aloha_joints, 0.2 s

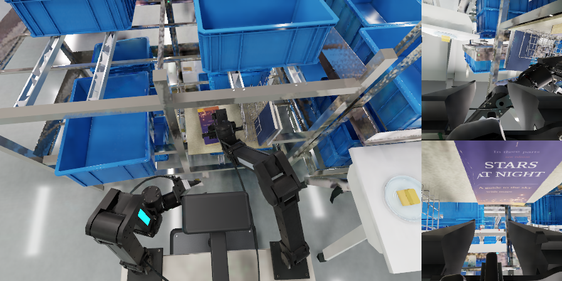R joints 26 131 74 20 13 11, 529 -43 62, 80 14 -59, -16 99 2, 40. L joints -15 109 8 80 51 9, 238 45 114, 36 -92 -17, 91 39 -14, 46. Camera 71 20 979, 38 -2 -92, -5 -100 0
[-0.254, 1.899, 0.143, 1.393, 0.890, 0.163, 0.53, 0.458, 2.284, 1.300, 0.351, 0.224, 0.185, 0.46]

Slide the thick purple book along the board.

[-0.254, 1.899, 0.143, 1.393, 0.890, 0.163, 0.54, 0.455, 2.376, 1.462, 0.244, 0.223, 0.177, 0.46]
